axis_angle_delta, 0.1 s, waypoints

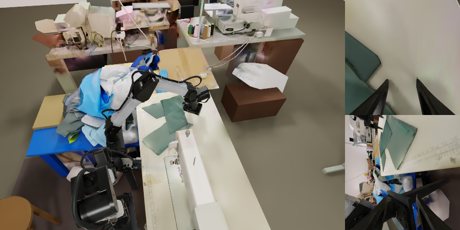R 73 73 52, 55 65 -52, -15 -54 -83, 54. L 504 271 15, 24 24 -94, 74 -67 2, 53. Camera 146 -442 875, 20 64 -75, 96 -29 0

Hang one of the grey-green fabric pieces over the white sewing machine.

right position: 0.4 -0.3 0.0; rotation: 0.49 0.04 -0.87 2.5; gripper: 5.2
left position: -0.2 0.1 -0.7; rotation: 0.52 0.76 -0.38 1.1; gripper: 5.2
